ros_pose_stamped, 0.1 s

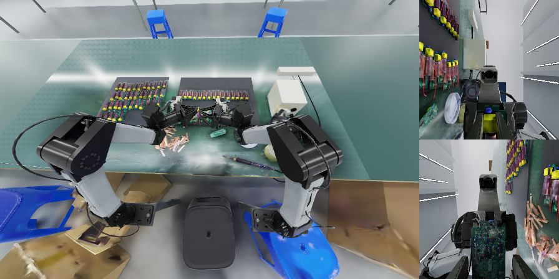R 421 16 147, 23 97 -1, -1 -1 -100, 46. L 449 46 147, 45 -89 -1, 2 0 100, 14. Camera 94 -43 591, 41 4 -91, 3 -100 -3
right_pose: {position: {x: 0.4211, y: 0.0164, z: 0.1468}, orientation: {x: -0.705, y: 0.086, z: -0.079, w: 0.699}}
right_gripper: {position: 0.0461}
left_pose: {position: {x: 0.4489, y: 0.0458, z: 0.1470}, orientation: {x: 0.689, y: 0.169, z: 0.159, w: 0.686}}
left_gripper: {position: 0.0142}

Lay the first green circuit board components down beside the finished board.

right_pose: {position: {x: 0.4212, y: 0.0163, z: 0.1474}, orientation: {x: -0.705, y: 0.085, z: -0.076, w: 0.700}}
right_gripper: {position: 0.0410}
left_gripper: {position: 0.0087}
